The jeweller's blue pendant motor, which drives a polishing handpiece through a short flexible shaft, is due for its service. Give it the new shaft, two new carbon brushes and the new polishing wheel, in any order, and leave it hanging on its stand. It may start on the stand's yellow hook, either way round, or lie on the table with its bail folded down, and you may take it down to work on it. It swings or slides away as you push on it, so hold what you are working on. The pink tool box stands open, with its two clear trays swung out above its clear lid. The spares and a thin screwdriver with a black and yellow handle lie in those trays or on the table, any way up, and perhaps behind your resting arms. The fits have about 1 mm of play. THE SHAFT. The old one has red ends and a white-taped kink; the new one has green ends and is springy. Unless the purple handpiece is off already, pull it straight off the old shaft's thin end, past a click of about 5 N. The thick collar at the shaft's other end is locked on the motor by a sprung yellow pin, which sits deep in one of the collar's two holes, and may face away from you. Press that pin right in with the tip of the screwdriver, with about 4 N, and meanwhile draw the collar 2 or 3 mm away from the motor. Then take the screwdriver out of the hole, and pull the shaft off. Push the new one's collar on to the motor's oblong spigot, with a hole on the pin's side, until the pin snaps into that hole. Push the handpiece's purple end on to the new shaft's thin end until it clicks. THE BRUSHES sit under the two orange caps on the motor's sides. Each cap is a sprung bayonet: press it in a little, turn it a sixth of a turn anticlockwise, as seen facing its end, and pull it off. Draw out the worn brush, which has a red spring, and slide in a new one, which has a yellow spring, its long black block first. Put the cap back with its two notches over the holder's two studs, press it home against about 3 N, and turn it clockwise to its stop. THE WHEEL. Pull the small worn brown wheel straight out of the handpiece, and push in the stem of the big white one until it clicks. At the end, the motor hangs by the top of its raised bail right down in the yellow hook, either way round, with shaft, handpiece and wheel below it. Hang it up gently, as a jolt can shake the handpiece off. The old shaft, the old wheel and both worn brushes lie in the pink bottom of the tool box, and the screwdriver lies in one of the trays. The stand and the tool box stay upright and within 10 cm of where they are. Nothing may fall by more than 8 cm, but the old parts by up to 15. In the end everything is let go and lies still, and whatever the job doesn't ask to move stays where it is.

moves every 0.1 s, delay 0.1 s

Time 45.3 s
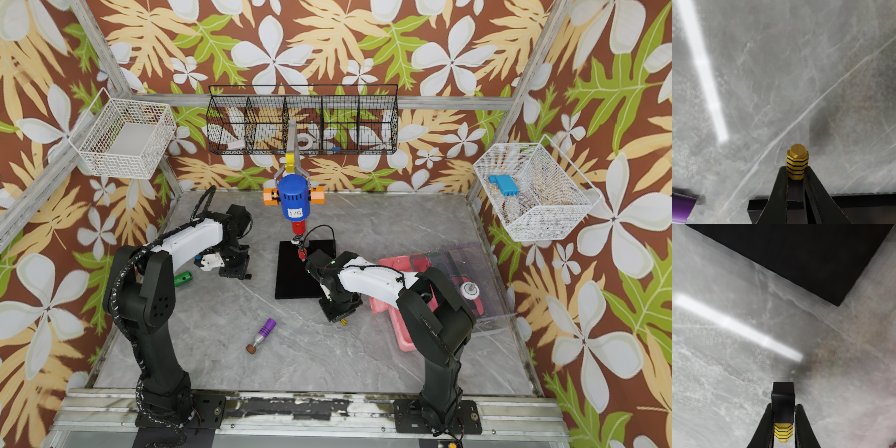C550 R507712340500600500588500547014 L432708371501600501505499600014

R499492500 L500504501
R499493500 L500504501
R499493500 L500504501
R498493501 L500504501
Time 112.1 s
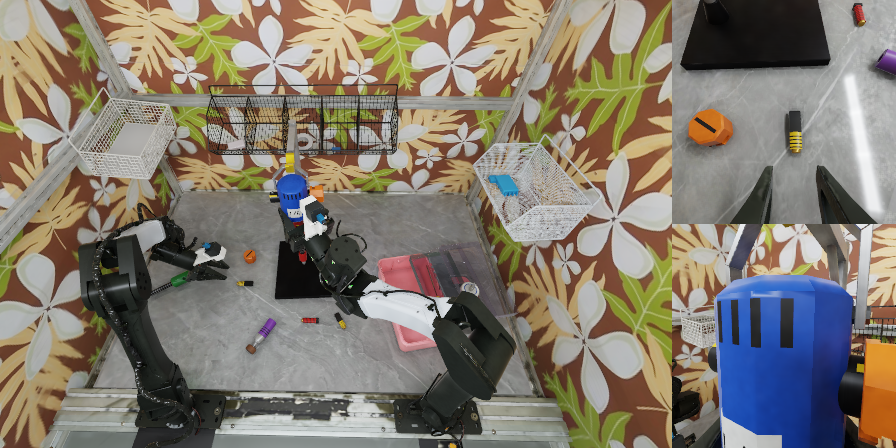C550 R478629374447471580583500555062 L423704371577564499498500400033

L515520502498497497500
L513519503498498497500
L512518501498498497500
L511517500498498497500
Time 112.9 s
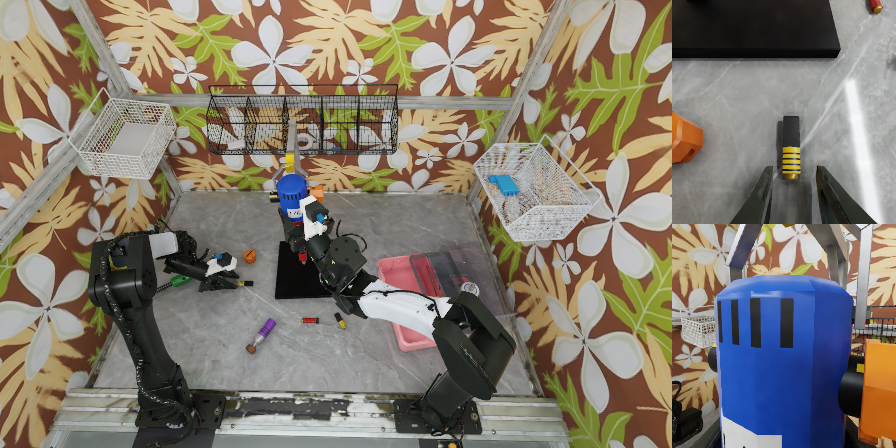C550 R478629374447471580583500555062 L428714370578563499500499400033

L506506498498500499500
L503503501500500501500
L500500503501501502500
L500499502
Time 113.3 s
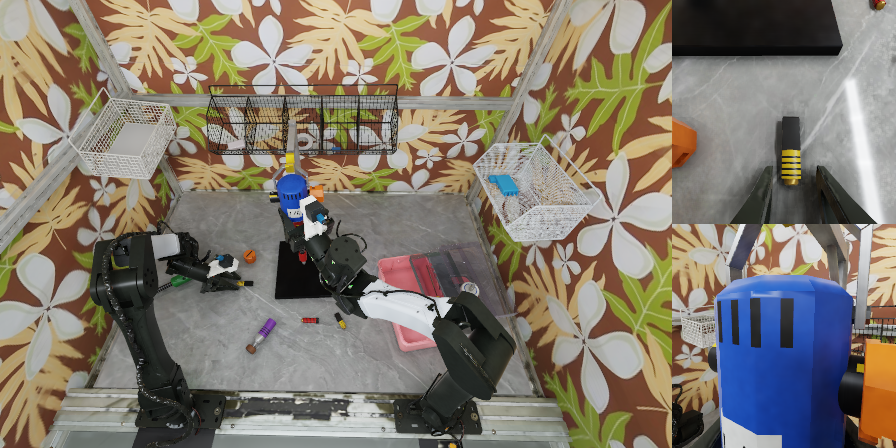C550 R478629374447471580583500555062 L429715370578563499500499400033

hold
hold
hold
hold
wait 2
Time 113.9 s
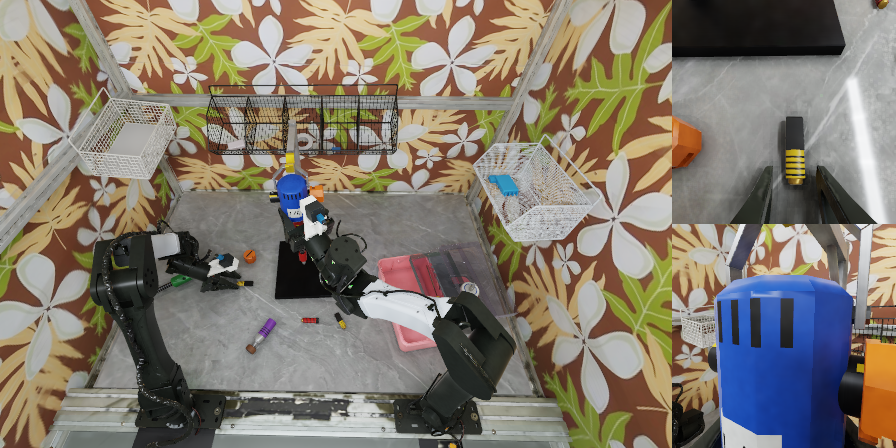C550 R478629374447471580583500555062 L429715370578563500499500400034

hold
hold
hold
hold
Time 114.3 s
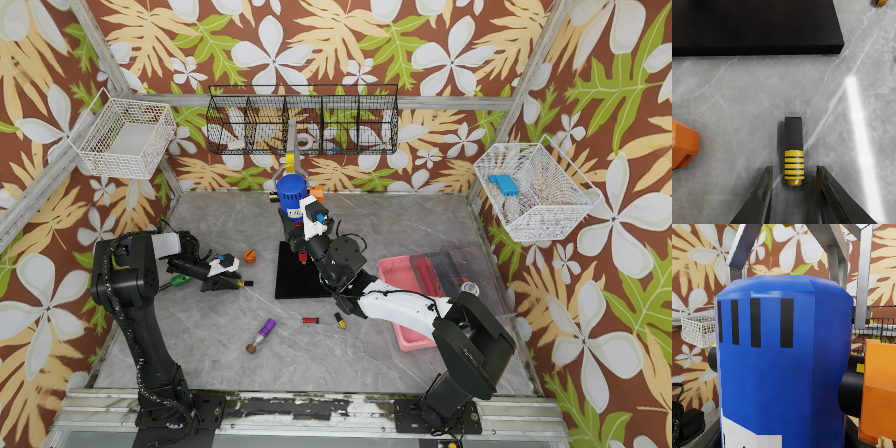C550 R478629374447471580583500555062 L429715370577564499498500400034

hold
hold
L500500501500499500495
L500500500500499500495
L500500501500499500495
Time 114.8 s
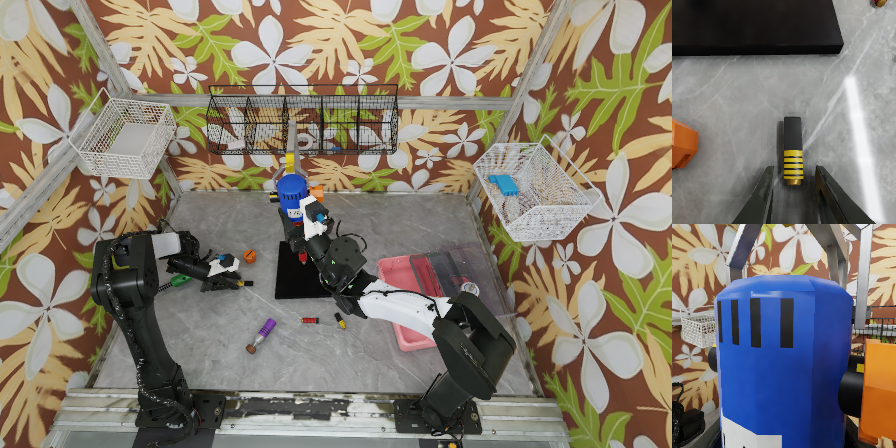C550 R478629374447471580583500555062 L429715370577564498499499400031

L500500501501500500495
L500500500501500500495
L500500501501500500495
L500500500501500500495
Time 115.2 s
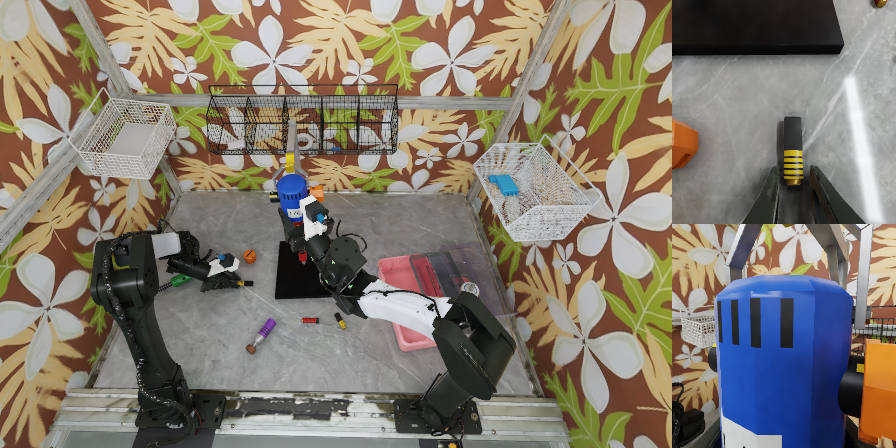C550 R478629374447471580583500555062 L429715370577564498499499400024

L500500500501500500495
L500500500501500500495
L500500500501500500495
L500500500501500500495
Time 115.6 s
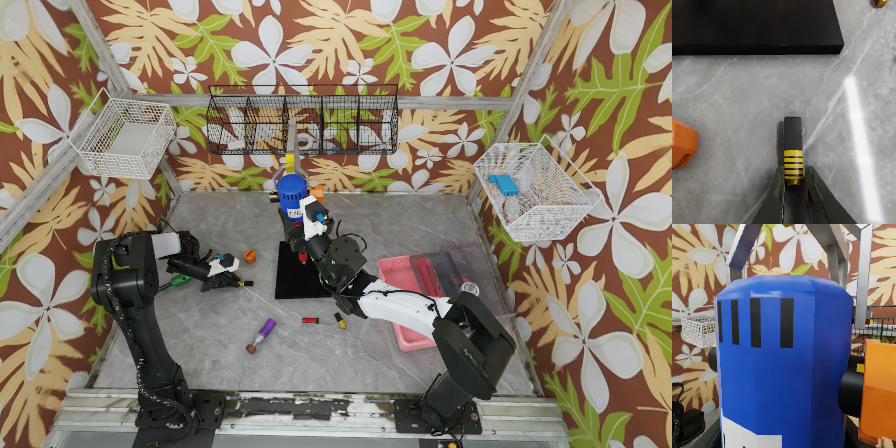C550 R478629374447471580583500555062 L429715370577564498499499400017

L500500501501500500495
L500500500501500500495
L500500500501500500495
L500500500501500500495
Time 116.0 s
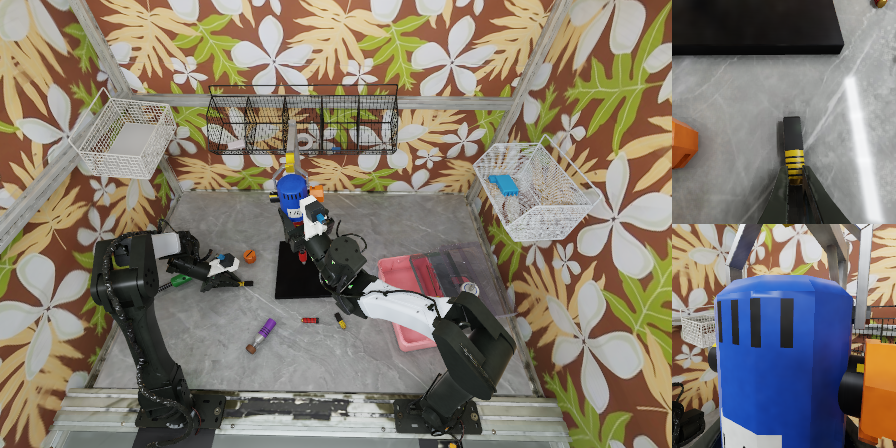C550 R478629374447471580583500555062 L429715370577564498499499400013

L500500501501500500508
hold
hold
hold
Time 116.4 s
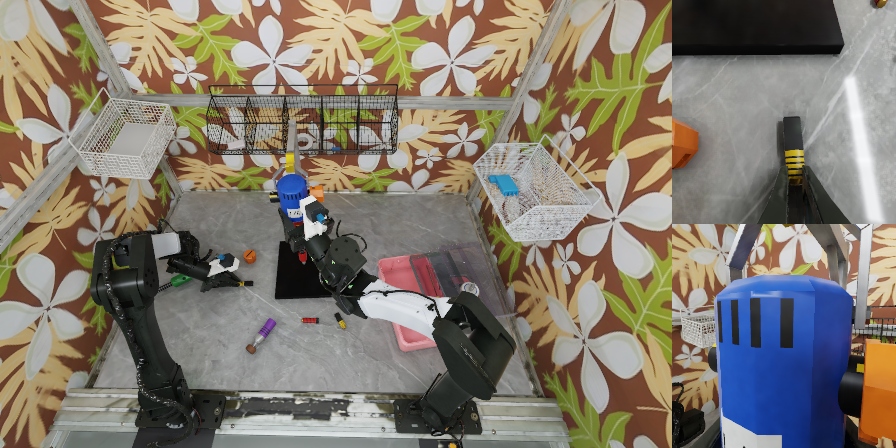C550 R478629374447471580583500555062 L429715370577564498499499400013

L500500500
L501500499500500500500
L501488498
L501476497499500500500
L501466497
L501460499
L500465501
L500473500500500500500
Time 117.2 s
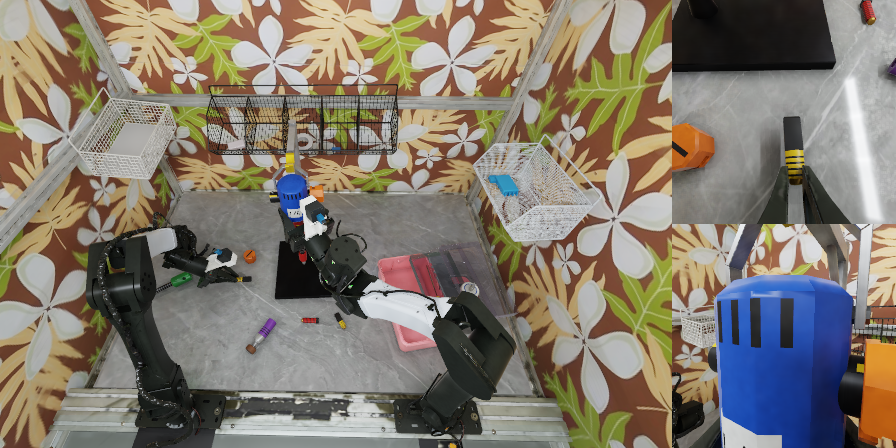C550 R478629374447471580583500555062 L429708371577564499499500400013

L501487497
L501495497
L501499498
L501499498
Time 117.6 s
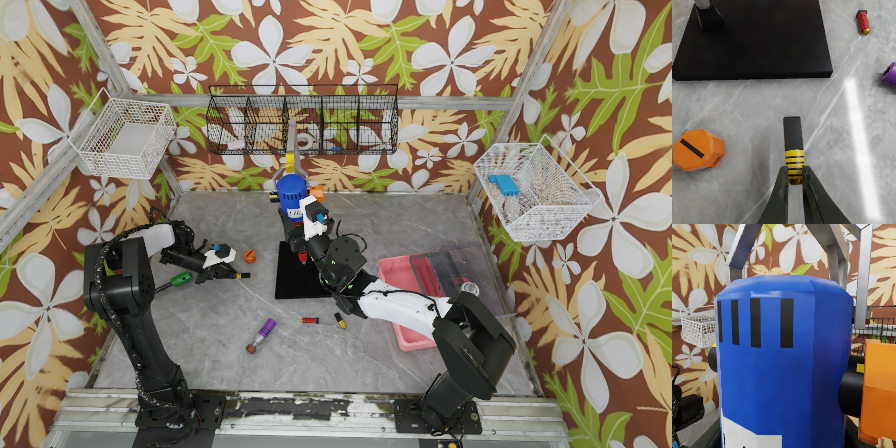C550 R478629374447471580583500555062 L429704371577564499499500400013

L501499498
L501499498
L501499498
L501499498
L500499498
L500498499
L500498499
L500498499
L500498499
L500498499
L500498499
L500498500
hold
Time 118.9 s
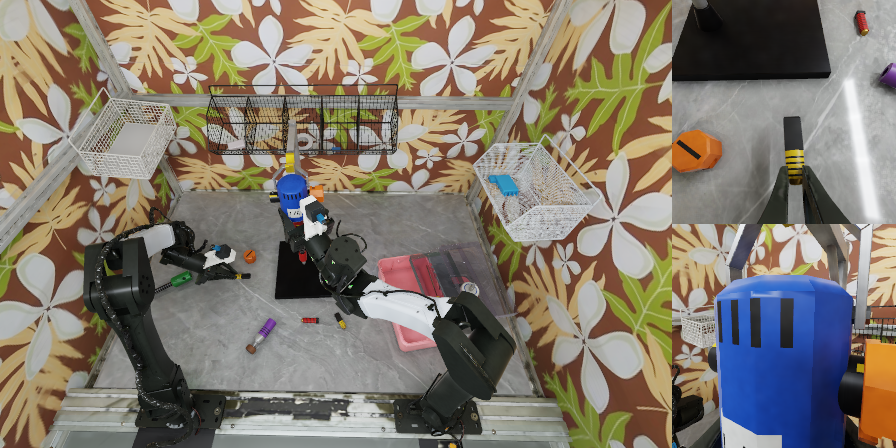C550 R478629374447471580583500555062 L429704370577564499499500400013

hold
hold
L503489503505499500500
L506479506511498500500
L511457510522499502500
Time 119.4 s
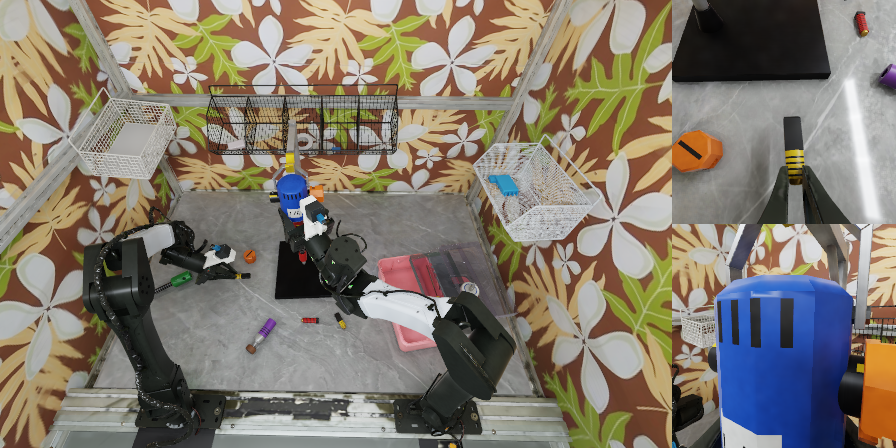C550 R478629374447471580583500555062 L429703370576564500499501400013

L514440515532499502500
L516426518540500502500
L517420518544500502500
L517415518548500502500
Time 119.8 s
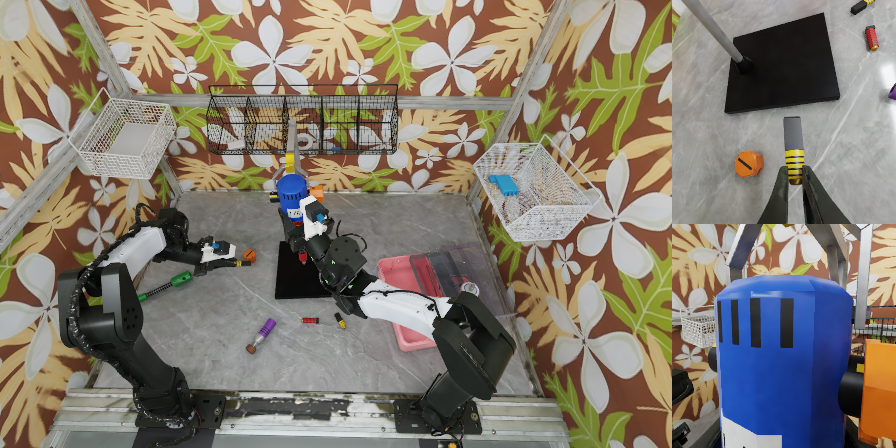C550 R478629374447471580583500555062 L433685371573565520498532405013

L517412517550500503500
L515408516552499502500
L513404515554498502500
L510407512552496501500
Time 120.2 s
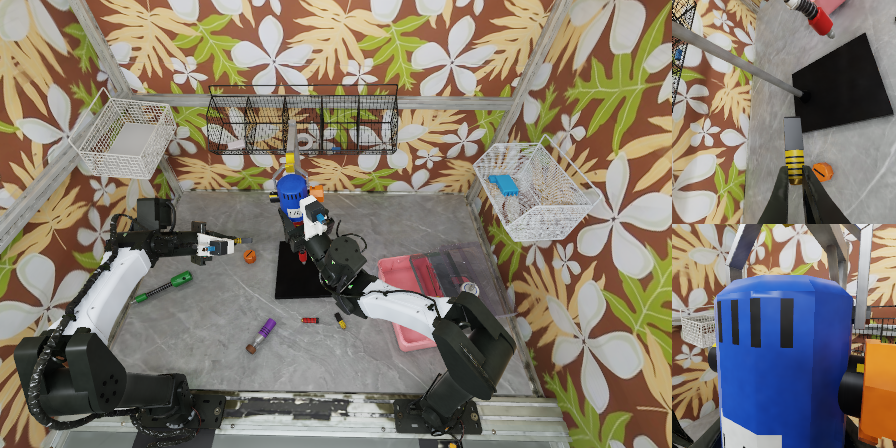C550 R478629374447471580583500555062 L439658371573550547495572431013

L509407510551495501500
L508413507547494499500
L507416505544494497500
L506430505537495496500
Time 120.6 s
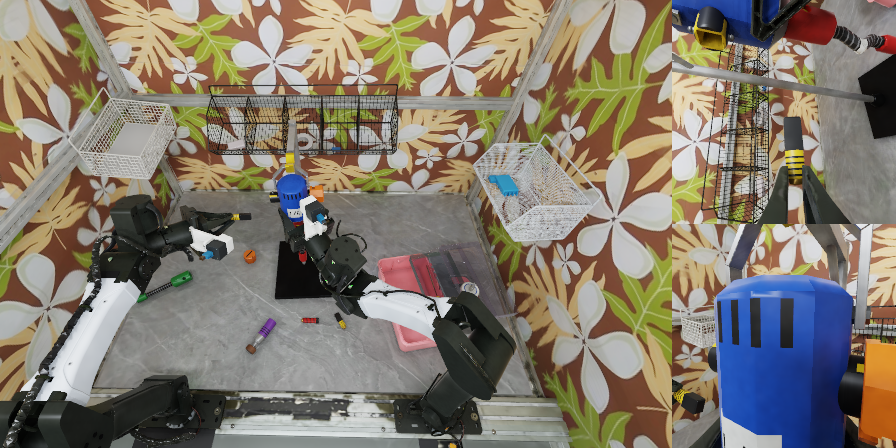C550 R478629374447471580583500555062 L444634368572524565496595470013

L506439505533495495500
L509455507524495495500
L511466507518495495500
L514472510513496496500
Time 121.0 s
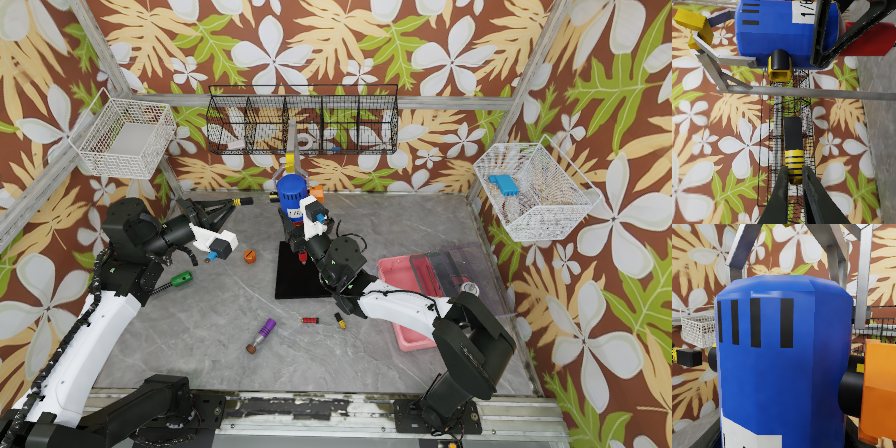C550 R478629374447471580583500555062 L449622367573506568499600492013

L514478513510497496500
L508479512509497497500
L501479512509496497500
L498485506505498498500
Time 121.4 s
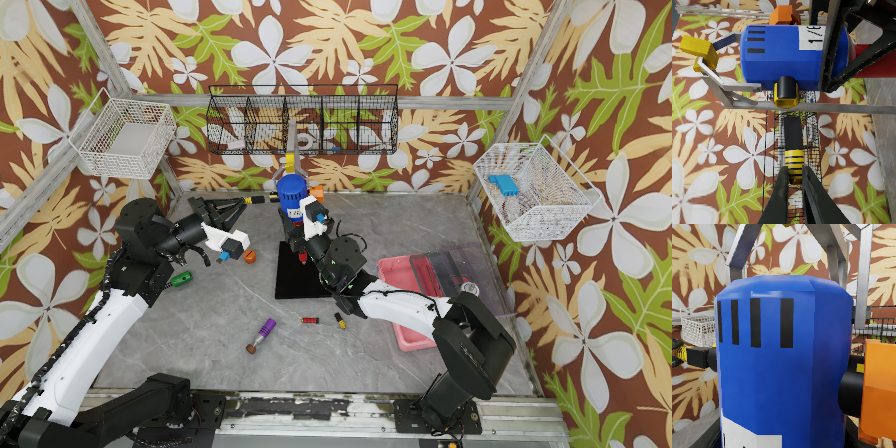C550 R478629374447471580583500555062 L454622368574504567500600494013

L501493502501501499500
L501493502
L500490503
L500485504505500499500
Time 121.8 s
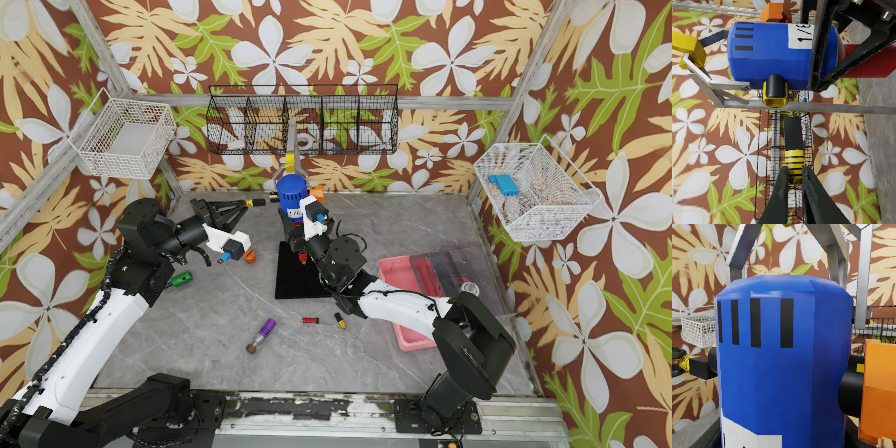C550 R478629374447471580583500555062 L454624367574507567499600490013

L499483504506499498500
L500482504507499498500
L499482504507499498500
L499482504507499498500
L499482504507499498500
L499482504507499498500
L499482504507499498500
L499483504506499498500
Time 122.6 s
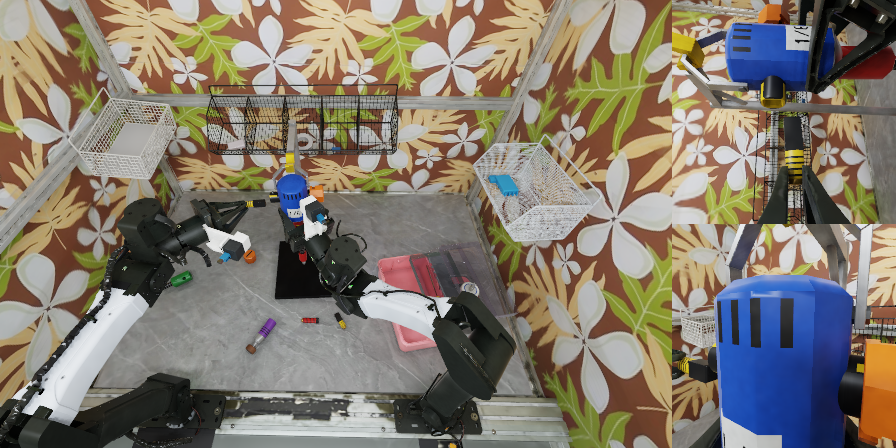C550 R478629374447471580583500555062 L454624367574507567499600490013

L499486503505499499500
L499491503503499499500
L499495502
L500497502
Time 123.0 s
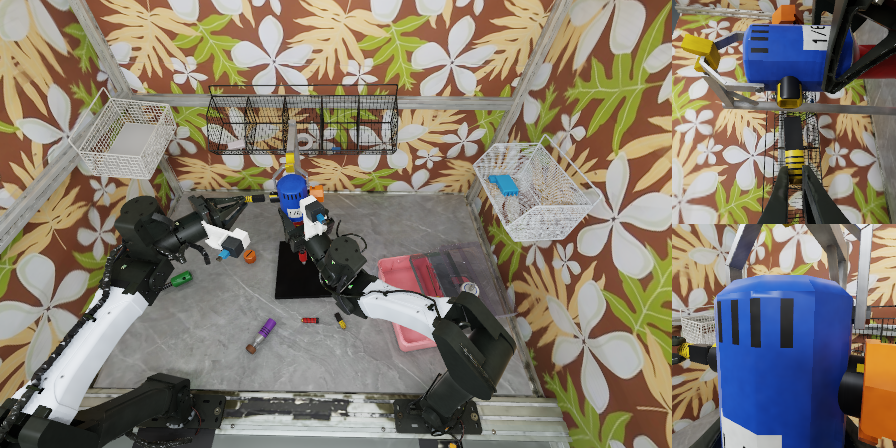C550 R478629374447471580583500555062 L454621368574504567500600494013

L500497502
L499497502
L499497503
L499497503
L499497503
L499497502
L499497502
L499497502
L499497502
L502498501
L505498500502498499500
L507498500503497498500
L505500501502498499500
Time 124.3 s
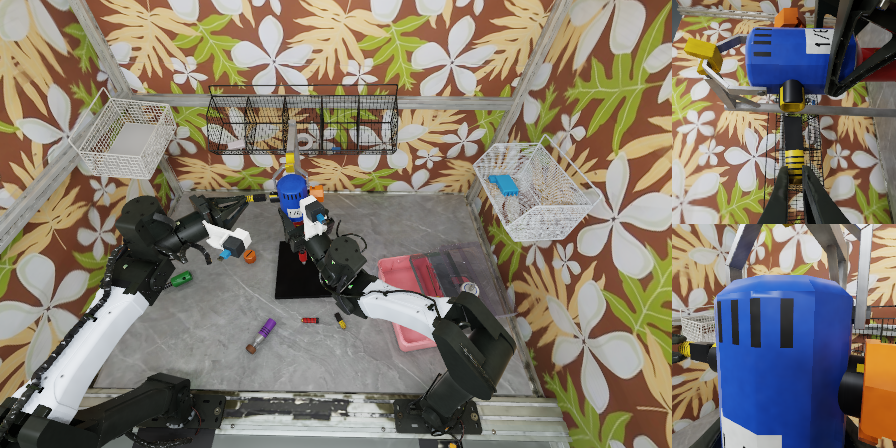C550 R478629374447471580583500555062 L456620367574503567501600495013

L500503502
L498506503
L498507502
L498507502
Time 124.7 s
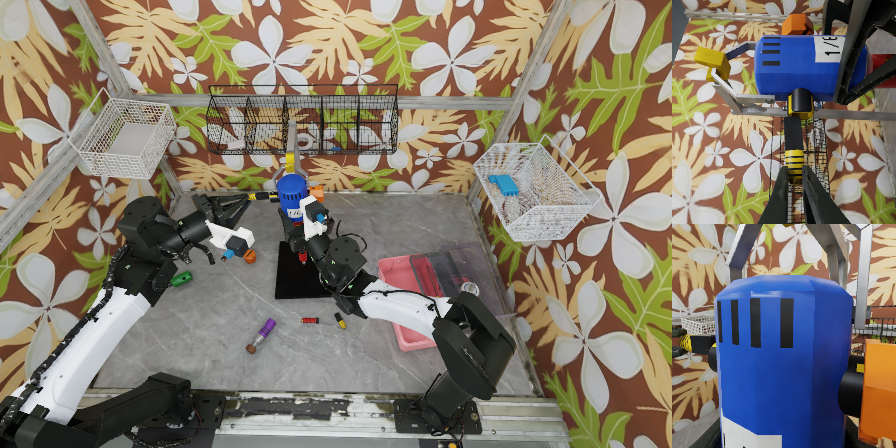C550 R478629374447471580583500555062 L457619367574501567502600497013

L498507502
L499507502
L499507502
L498507502
L499507502
L499507502
L499507502
L499507502
L499507502
L499508502
L499506501
L500503500
hold
